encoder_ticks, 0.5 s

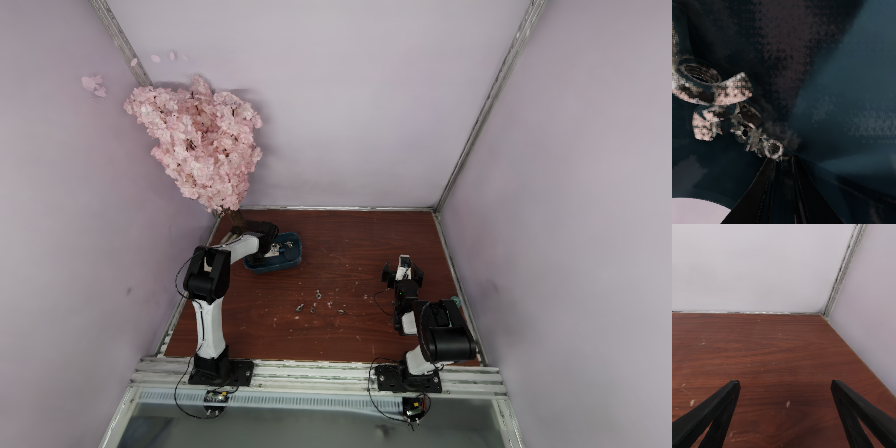R joints 3 89 11 68 10 -1, 363 -318 111, 97 -13 -22, -12 -99 7, 93. L joints -11 124 84 -36 -36 67, 452 315 26, 29 52 -80, -89 -15 -42, 19. Camera -101 -86 930, 63 3 -77, 3 -100 -1
2079,3066,2169,2818,2165,2033,93,1925,3453,3003,1636,1641,2809,19

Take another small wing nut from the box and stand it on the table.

2079,3066,2169,2818,2165,2033,93,1925,3455,3003,1637,1641,2809,0
